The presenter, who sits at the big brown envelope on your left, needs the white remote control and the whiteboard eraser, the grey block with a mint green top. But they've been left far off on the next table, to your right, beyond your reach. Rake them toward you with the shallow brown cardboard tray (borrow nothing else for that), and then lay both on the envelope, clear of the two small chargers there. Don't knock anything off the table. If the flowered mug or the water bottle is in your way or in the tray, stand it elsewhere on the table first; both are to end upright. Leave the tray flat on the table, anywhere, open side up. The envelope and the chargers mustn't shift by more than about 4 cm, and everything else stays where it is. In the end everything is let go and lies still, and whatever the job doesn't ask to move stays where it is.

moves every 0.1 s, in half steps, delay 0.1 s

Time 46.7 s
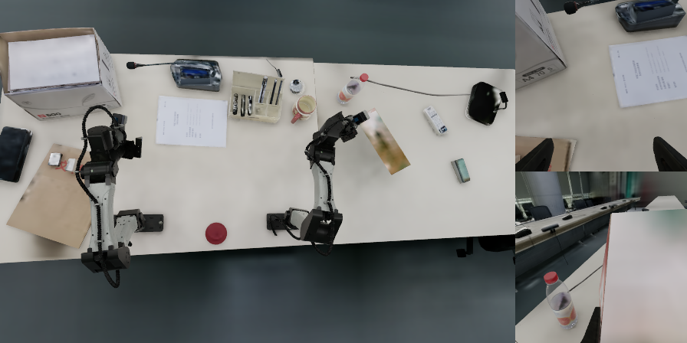C578 R632752347586508550550505413005 L424776324507577563599502487094

R525472490511520479496
R525478490509520481496
R523476487509520483496
R523474485509518483496
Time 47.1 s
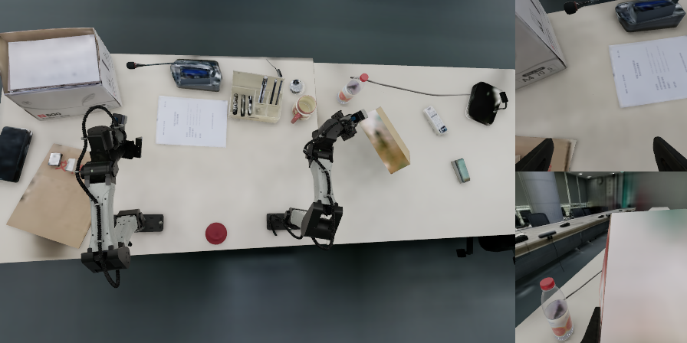C578 R633753348588502548548502412005 L424776324507577563599502487094

R521470483509518487496
R519472483509516491496
R519472481508514493496
R517474483508514495496
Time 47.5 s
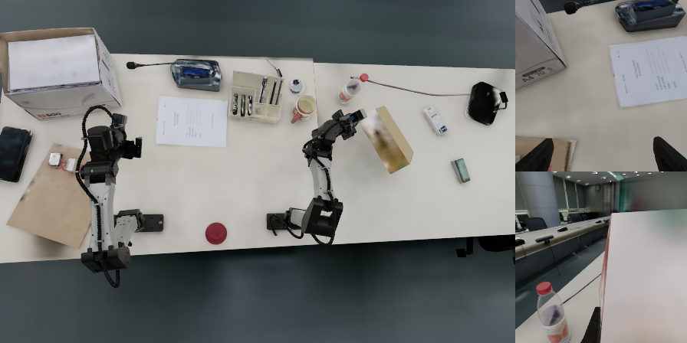C578 R633752348589498546546502411005 L424776324507577563599502487094

R517478483506512494496
R517480483506512494496
R515482485506510494496
R511488491504508496496
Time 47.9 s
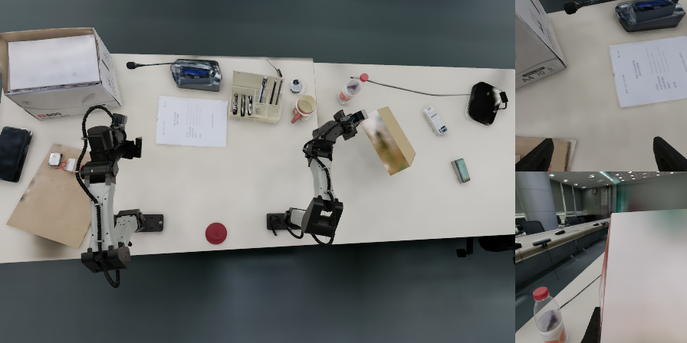C578 R635749347590495543543503410005 L424776324507577563599502487094

R504494496
hold
hold
hold
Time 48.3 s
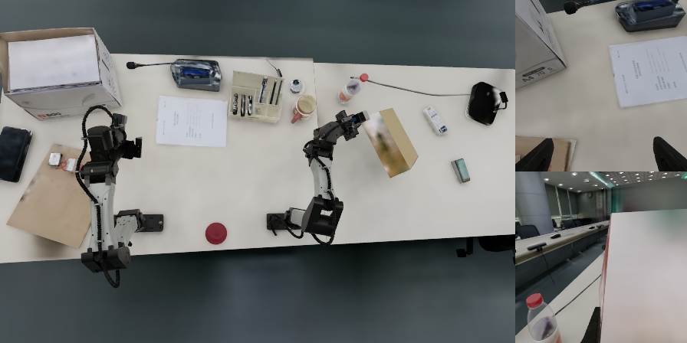C578 R635749346591494540541503409005 L424776324507577563599502487094

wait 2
R512502507
R525504512
R551506523502498498496
R566502534504494494496
